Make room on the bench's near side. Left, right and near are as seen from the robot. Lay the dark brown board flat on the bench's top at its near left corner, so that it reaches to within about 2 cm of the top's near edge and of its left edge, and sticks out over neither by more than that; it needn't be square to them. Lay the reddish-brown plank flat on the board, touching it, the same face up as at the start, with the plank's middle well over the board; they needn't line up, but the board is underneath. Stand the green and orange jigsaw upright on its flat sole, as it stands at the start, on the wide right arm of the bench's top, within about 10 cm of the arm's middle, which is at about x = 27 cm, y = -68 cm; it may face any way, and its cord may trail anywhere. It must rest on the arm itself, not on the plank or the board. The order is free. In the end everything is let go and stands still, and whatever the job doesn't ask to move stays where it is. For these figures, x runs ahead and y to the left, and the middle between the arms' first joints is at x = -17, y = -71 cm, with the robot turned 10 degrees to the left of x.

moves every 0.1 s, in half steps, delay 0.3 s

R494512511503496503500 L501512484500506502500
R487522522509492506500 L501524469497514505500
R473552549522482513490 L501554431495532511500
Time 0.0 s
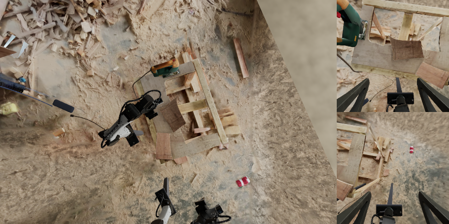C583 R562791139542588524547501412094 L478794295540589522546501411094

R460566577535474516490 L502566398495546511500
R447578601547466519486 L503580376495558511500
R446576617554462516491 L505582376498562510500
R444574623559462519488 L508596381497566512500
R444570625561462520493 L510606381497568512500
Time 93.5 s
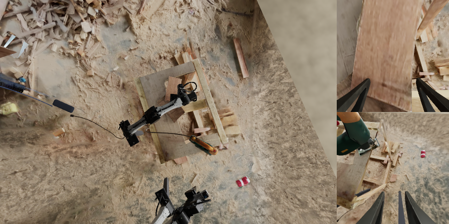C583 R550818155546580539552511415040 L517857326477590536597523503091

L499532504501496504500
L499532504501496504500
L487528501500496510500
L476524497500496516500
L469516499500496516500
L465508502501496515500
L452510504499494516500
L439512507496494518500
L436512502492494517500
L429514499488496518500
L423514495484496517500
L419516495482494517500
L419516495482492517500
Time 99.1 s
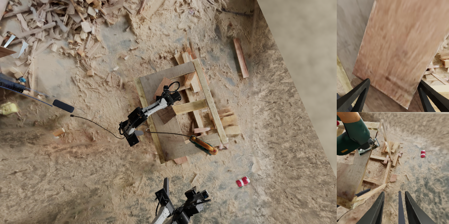C583 R550818155546580539552511415040 L490856319481595526598520501092

L442488491495498515500
L446488494495498515500
L448488495494498517500
L448488495494496517500
L448488495494496517500
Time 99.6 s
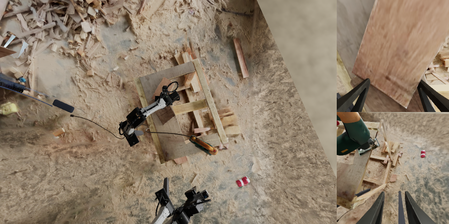C583 R550818155546580539552511415040 L488856319482595525598519500092

L448488495495496515500
L448488495494496517500
L448488495494496517500
L448488495494498517500
L448488495495498515500
L448488495494496517500
L448488495494496517500
L448488495494496517500
L448488495495496515500
L448488495495496515500
L450488493495498515500
L453488492497498516500
L455488492496498518500
L455488492496498518500
L474490496497498512500
L491492502499498506500
L499492504499498504500
L507494506502498502500
L509474506
L511456505
L508444518502492502500
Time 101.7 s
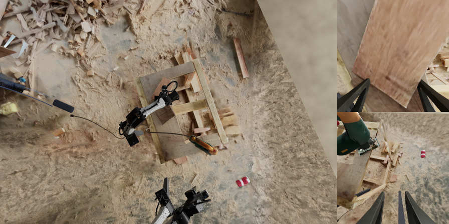C583 R550818155546580539552511415040 L488855319482595525598518501091

L499442531502486500500
L484464564506474499500
L469484594509462498500
L464502615509456496500
L467506624511454496500
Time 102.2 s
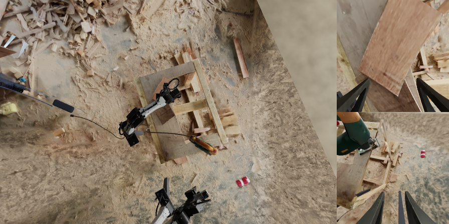C583 R550818155546580539552511415040 L492846325486595528599513505091

L477510622513458495500
L484512621513462495500
L486516612513466497500
L485518603511470498500
L484516574508476502500
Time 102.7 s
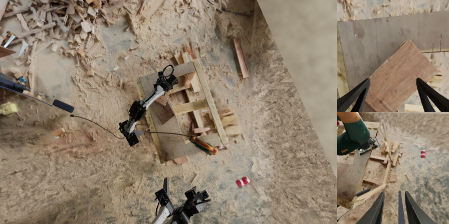C583 R550818155546580539552511415040 L488848349485594530595505531091

L483510549505482505500
L481504520503488507500
L484500509502492509500
L481500504500492508500
L483500504500494508500
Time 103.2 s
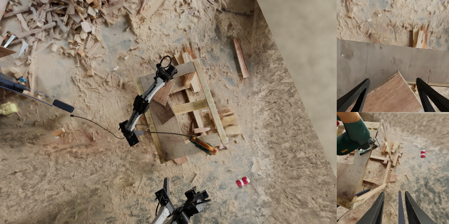C583 R550818155546580539552511415040 L488851365486594532590498543091

L482500506502494509500
L484502507502494509500
L484502507502494509500
L484502507502494509500
L484502507502494509500
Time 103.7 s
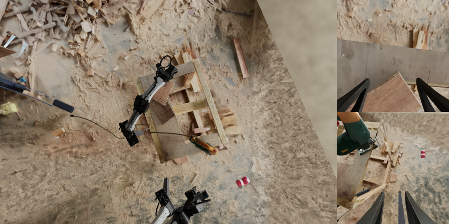C583 R550818155546580539552511415040 L488851364486594532590499543091

L484502507502494509500
L484502509503494507500
L484504509503494507500
L486504509503494507500
L486502509503494507500
L486502509503494507500
L486502509503494507500
L486502509503494507500
L486502509503494507500
L484502507503494507500
L485502505503496507500
L489500502503498507500
L494500501
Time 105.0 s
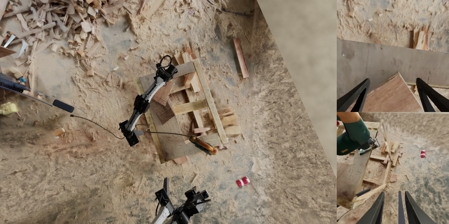C583 R550818155546580539552511415040 L487851365484594532589500545091

L494500501
L496502499
hold
L498504502500502502500
L499508504
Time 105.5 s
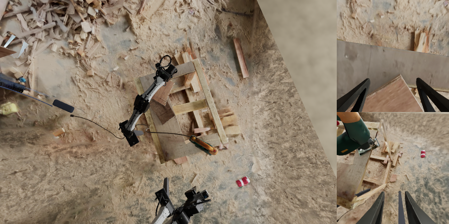C583 R550818155546580539552511415040 L486851365483593532589501546091

L502514502502502500500
L504518501
L505526497
L507524497507500497500
L511518498509500496500
L516502500511498494500
L500500500500500500500
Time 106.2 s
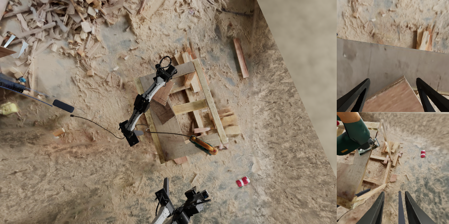C583 R550818155546580539552511415040 L485857363480594529589505545091

L500500500
hold
hold
L499502496
L499502496
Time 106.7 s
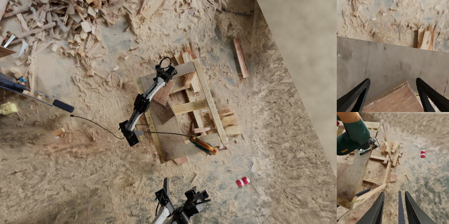C583 R550818155546580539552511415040 L486857364480593530588504547091

hold
hold
hold
L516500485503504495500
L533500470505508489500
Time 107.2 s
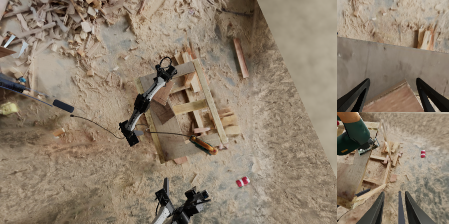C583 R550818155546580539552511415040 L485857364480594529588505547091

L533502462503506488500
L532500456498504489500
L529498451494506490500
L526498446490508492500
L521498441488510491500
L519500434483514492500
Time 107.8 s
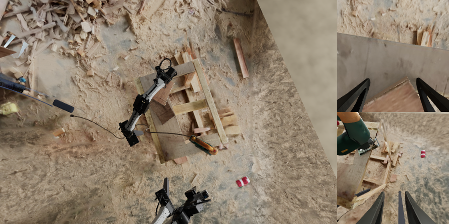C583 R550818155546580539552511415040 L486858362481593531588502547091

L514504427481516492500
L512506425481520492500
L509506420479520491500
L510504418479520491500
L508502418478520489500
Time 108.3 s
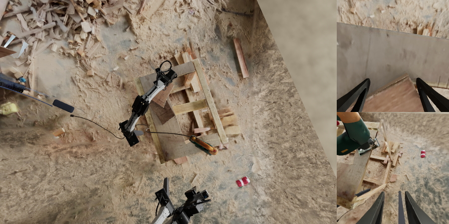C583 R550818155546580539552511415040 L486858357484594530589501546091

L507504420480518489500
L507500422480518487500
L509498424480516487500
L509496424480516487500
L510500428482516488500
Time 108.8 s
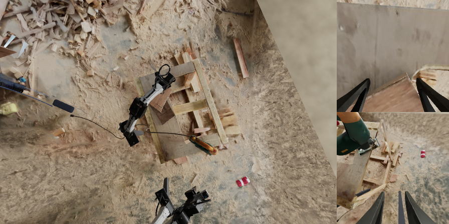C583 R550818155546580539552511415040 L484858346487596523592503539091

L510498435484514488500
L508498436484514490500
L505498438483512492500
L503496439483512492500
L503500439485510493500
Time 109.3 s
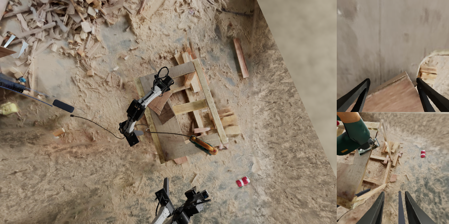C583 R550818155546580539552511415040 L484858341491598520594501535091

L502498437485510493500
L503502439487508495500
L504500446487508495500
L504498452489506495500
L506498454489506494500
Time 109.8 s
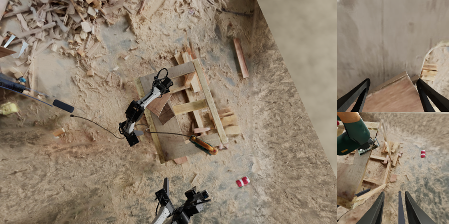C583 R550818155546580539552511415040 L483858337493598518594501534091

L506498456489506494500
L506498456489506494500
L507498459491506496500
L500500500500500500500
hold
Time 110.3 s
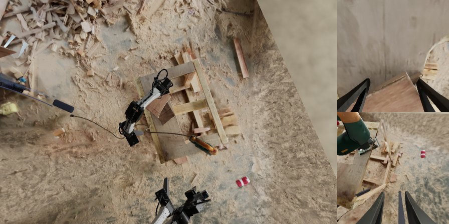C583 R550818155546580539552511415040 L483858336493598517594501533091

hold
L505500495
L505500495
L505500495
L505500495
L505500495
L503500497
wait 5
L502488498
L502476498
L507450497
L508426493
L518430455497496497495
L524444409492494498495
L532456366488490497488
L536452346489488494491
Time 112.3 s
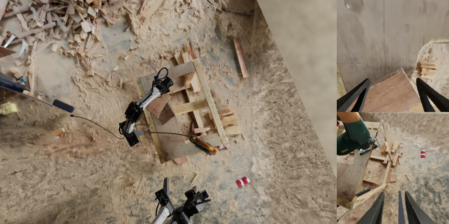C583 R550818155546580539552511415040 L484852336494598517594500533090

L530456343490482492487
L525464348490480492492
L524478352489478494492
L524486352489478494500
L524492354489478494494
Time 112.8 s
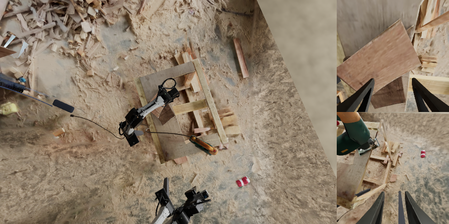C583 R550818155546580539552511415040 L494846310494599511594502534070

L524494356489478494500
L520500371491478494495
L515506387493480494500
L505516423495482495500
L502522455495484495500
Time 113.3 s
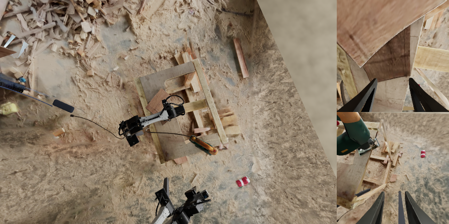C583 R550818155546580539552511415040 L501847285494600506592503539062

L502518480498488491500
L506514489498490491500
L506508493498494491500
L506502493498496491500
L502502492499496494500
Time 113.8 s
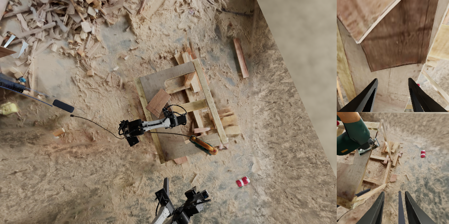C583 R550818155546580539552511415040 L502852273492600504589505545060

L499500494499496494500
L499500494499496496500
L499498494499498496500
L499498494
L499498494
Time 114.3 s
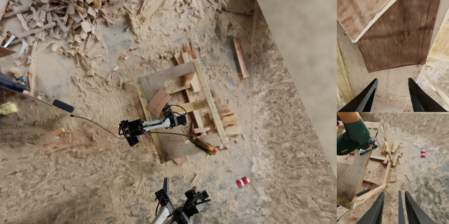C583 R550818155546580539552511415040 L503853273494600504589504546060

L499498494
L499498494
L499498494
L499496494
L501494494
L503490495499500494500
L503490497499500494500
L503490497
L503488497
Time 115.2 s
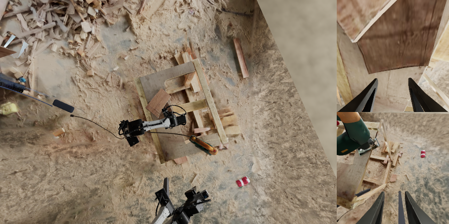C583 R550818155546580539552511415040 L502854273493600504588504546060

L503488497
L503488497
L503488497
L503488497
L503488497
L503488497
L502488498
L500492498
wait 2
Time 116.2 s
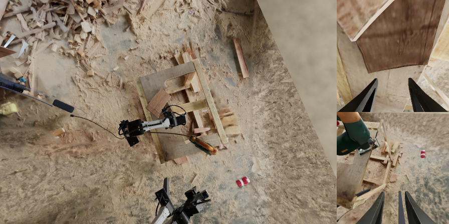C583 R550818155546580539552511415040 L503853272495600503588502547060

hold
L500512500
L502526500
L502536500
L506540501
L502534509502500502500
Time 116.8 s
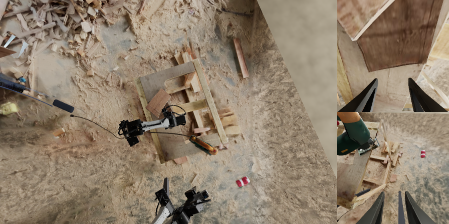C583 R550818155546580539552511415040 L503854272496600503588502547060

L497530516505500505500
L486528526508500508500
L473530537513500513500
L466528552519506516500
L455524566523512517500
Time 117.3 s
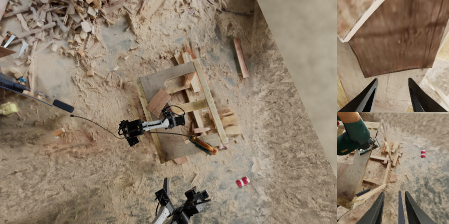C583 R550818155546580539552511415040 L503857272497600504588501547060

L446522580528518521500
L435520592532520523500
L429518601531520527500
L426520603527518526500
L427518599523518526500
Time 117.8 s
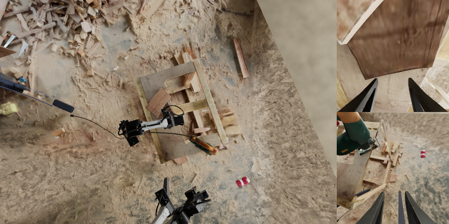C583 R550818155546580539552511415040 L501856275500600506591497542060

L431522591520518523500
L434518586516516522500
L437522582514516519500
L437526582514514519500
L437528580512512519500
